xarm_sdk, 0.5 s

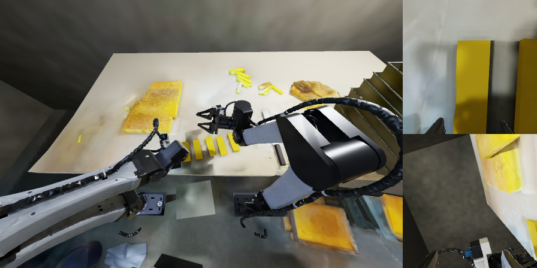R 337 -1 144, 21 97 -11, -27 -5 -96, 60. L 186 132 42, 41 7 -91, 19 -98 1, 50. Camera 45 -15 571, 46 1 -89, 0 -100 -1
right.set_servo_cartesian([336.8, -0.6, 144.2, -96.7, 14.5, -13.9])
right.set_gripper_position(544)
left.set_servo_cartesian([186.3, 131.9, 41.6, 179.5, -24.9, 11.3])
left.set_gripper_position(454)

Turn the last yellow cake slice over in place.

right.set_servo_cartesian([337.0, -0.5, 144.4, -96.7, 14.5, -13.9])
right.set_gripper_position(546)
left.set_servo_cartesian([197.5, 129.8, 15.0, 179.4, -24.3, 9.1])
left.set_gripper_position(467)
